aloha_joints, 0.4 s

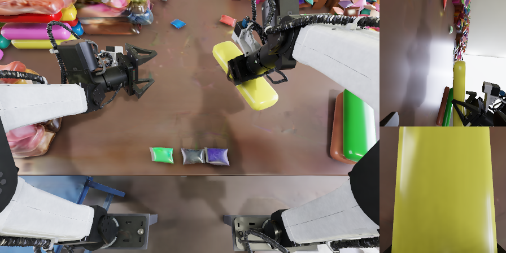R joints 5 101 78 -39 -9 -16, 427 -148 136, 44 20 -87, 40 -92 -1, 69. L joints 5 100 48 23 53 -65, 430 118 152, 60 -75 -29, 17 -24 96, 94. Camera 55 -1 549, 42 1 -91, 1 -100 0
[0.082, 1.752, 0.846, 0.401, 0.921, -1.140, 1.00, 0.087, 1.765, 1.354, -0.677, -0.166, -0.275, 0.74]

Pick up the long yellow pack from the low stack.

[0.011, 2.033, 0.821, 1.133, 0.917, -1.585, 1.00, 0.233, 1.903, 1.555, -0.729, -0.149, -0.265, 0.30]
